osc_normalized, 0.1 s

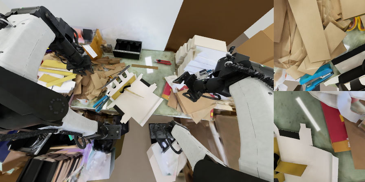R 226 -245 166, 35 28 -89, -60 -66 -44, 93. L 321 267 176, 0 -2 -100, 26 -97 2, 40. Camera 52 -3 547, 38 -1 -92, -1 -100 1

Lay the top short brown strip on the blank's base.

[0.000, 0.000, 0.000, 0.000, 0.000, 0.000, -1.00, 0.008, 0.012, -0.006, 0.034, -0.044, 0.039, -0.13]
